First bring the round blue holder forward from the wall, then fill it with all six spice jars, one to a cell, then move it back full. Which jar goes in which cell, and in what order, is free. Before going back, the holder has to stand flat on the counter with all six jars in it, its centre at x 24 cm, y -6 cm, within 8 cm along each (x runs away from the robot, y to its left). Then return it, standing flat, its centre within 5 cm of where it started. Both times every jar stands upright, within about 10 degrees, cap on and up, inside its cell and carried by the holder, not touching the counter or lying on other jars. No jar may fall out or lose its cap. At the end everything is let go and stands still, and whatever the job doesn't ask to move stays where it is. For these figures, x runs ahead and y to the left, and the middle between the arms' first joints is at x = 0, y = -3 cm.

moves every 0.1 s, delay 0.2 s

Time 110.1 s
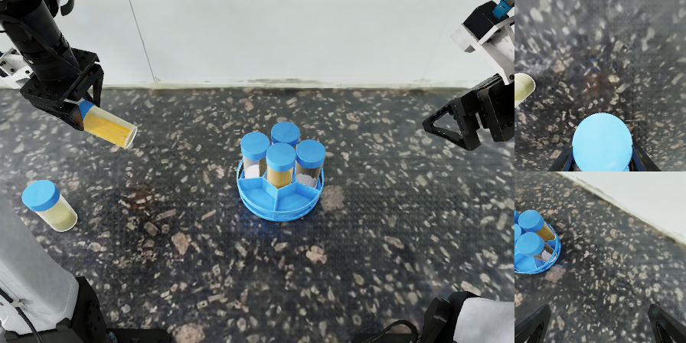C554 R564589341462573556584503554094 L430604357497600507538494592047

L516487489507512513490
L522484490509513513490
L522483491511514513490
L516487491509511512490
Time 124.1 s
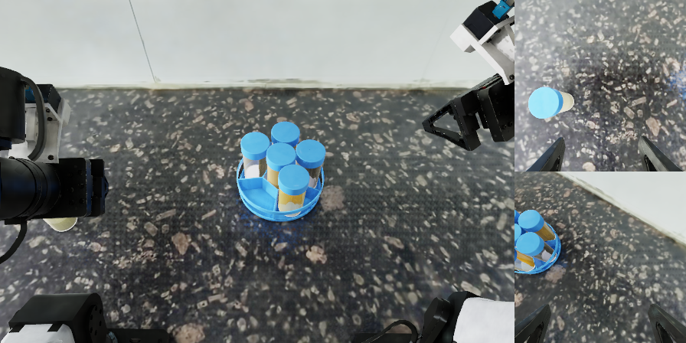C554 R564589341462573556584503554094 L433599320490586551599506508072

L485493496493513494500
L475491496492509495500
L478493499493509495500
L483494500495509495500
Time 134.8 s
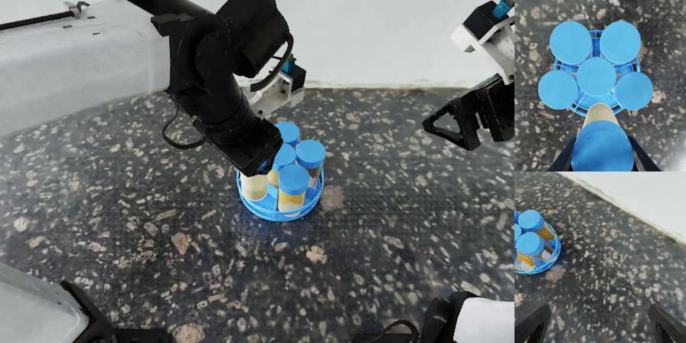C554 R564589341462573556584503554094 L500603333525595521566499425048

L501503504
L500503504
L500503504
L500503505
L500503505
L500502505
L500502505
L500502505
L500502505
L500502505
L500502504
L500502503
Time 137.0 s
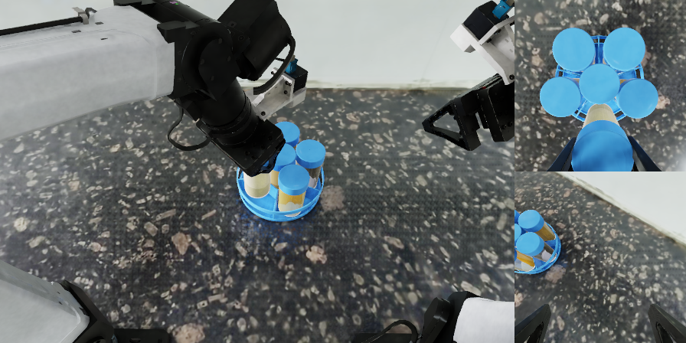C554 R564589341462573556584503554094 L500606335525594523566500425048

L502496503503500496490
L502498501502501497490
L501498500502501497490
L500498500
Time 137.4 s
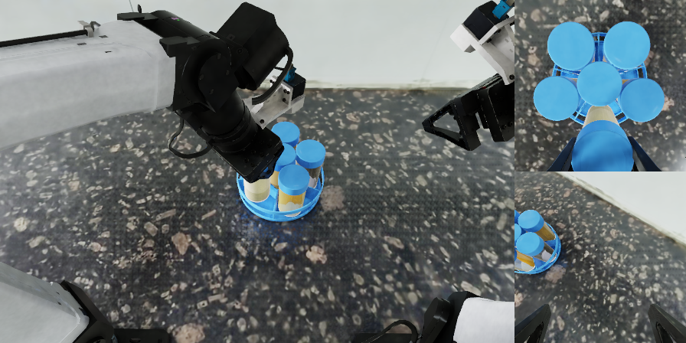C554 R564589341462573556584503554094 L500607335526593524566501425048

L500496500
L500494500
L500494500
L500494499
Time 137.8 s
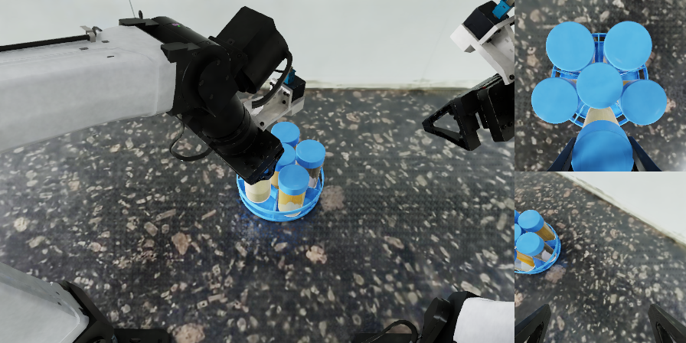C554 R564589341462573556584503554094 L500608335527593524566501425048

L500494499
L500494500
L500493500
L500493499
L500493499
L500494499
L500494500
L500494500
L500493499
L500493500
L500493500
L500493499
L500493499
L500493500
L500493500
L500493499
L500493499
L500493499
L500493500
L500497499
L500500499500500499490
L499503499
L500504499
L500507499
L500505499
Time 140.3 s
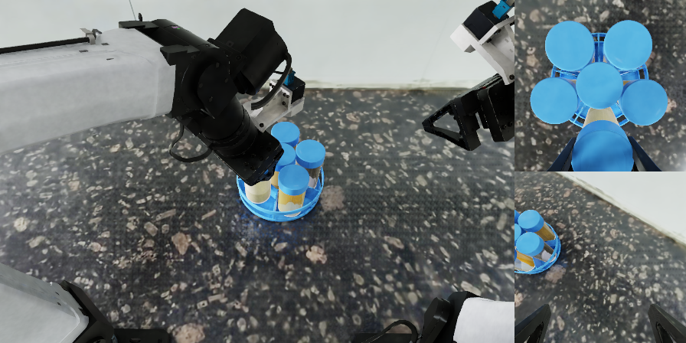C554 R564589341462573556584503554094 L500609335527593525566501425048

L500506500
L500507500
L500507500
L500508500
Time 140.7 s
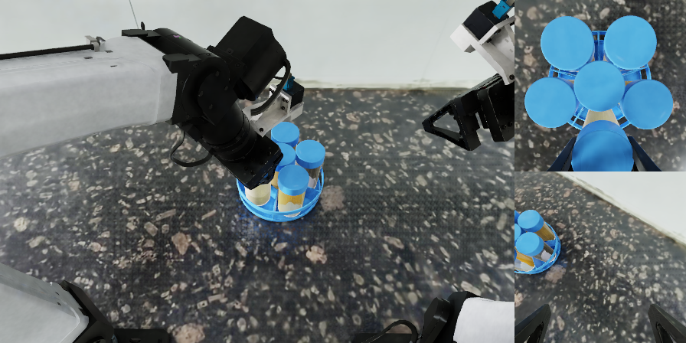C554 R564589341462573556584503554094 L500611335527593525566501425048

L500509501
L500508501
L501509500
L501510500
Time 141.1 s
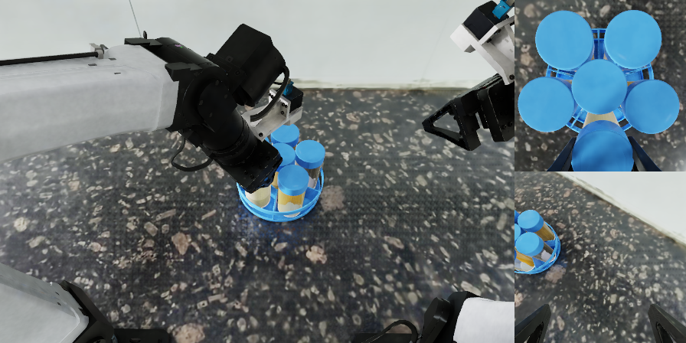C554 R564589341462573556584503554094 L500613335527593525566501425048

L501509500
L500506501
L500504500
L500504500
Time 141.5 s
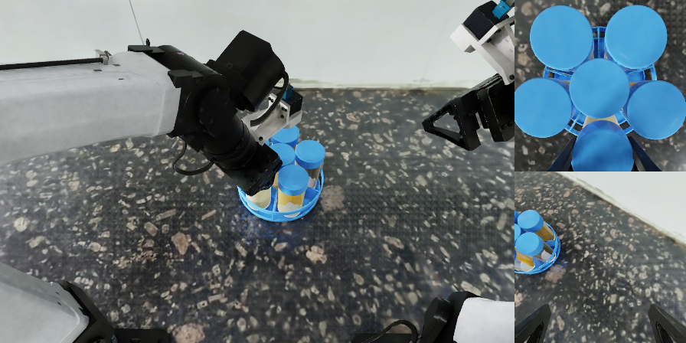C554 R564589341462573556584503554094 L500614335528593525566501425048

L500503500
L500503500
L500503500
L500503500
L500503500
L500503500
L500503500
L500502499
hold
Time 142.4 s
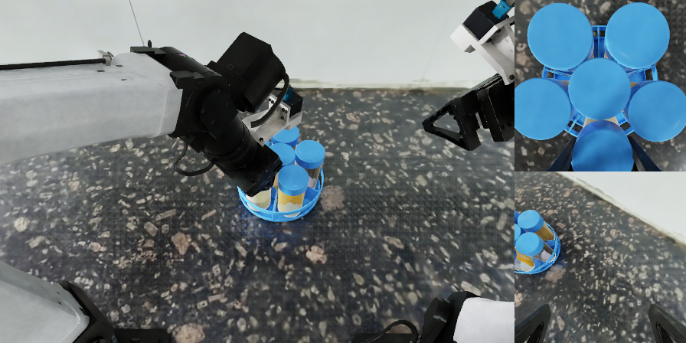C554 R564589341462573556584503554094 L500615335527593525566501425048

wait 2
L500501499
hold
L500501499499500500514
L500501500499500500511
L500501500500500500509
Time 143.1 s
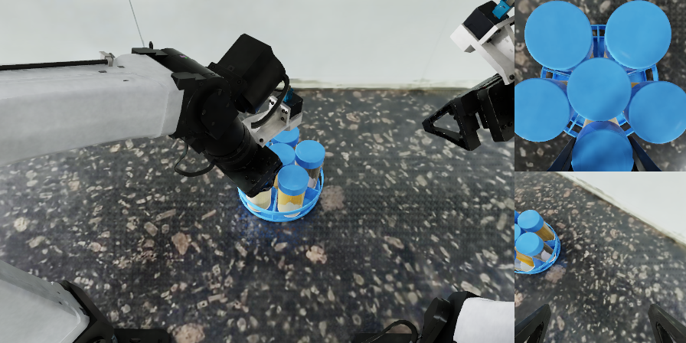C554 R564589341462573556584503554094 L500616335527593525566501425048

hold
hold
hold
L498487498
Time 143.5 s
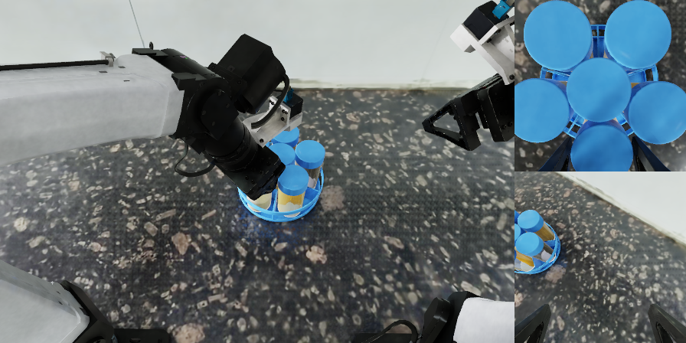C554 R564589341462573556584503554094 L500616335528593525566501425058

L497474497
L495462495
L495451495
L490461491503498497500
L486478485503497497500
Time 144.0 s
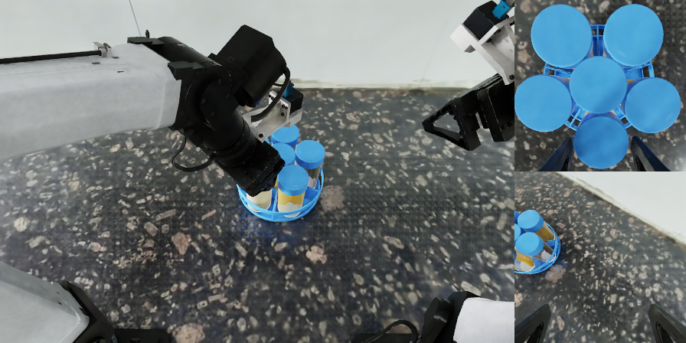C554 R564589341462573556584503554094 L500611334527593524566500425058

L484495482503496497500
L484506482503495497500
L486514484505493495500
L489517486508492493500
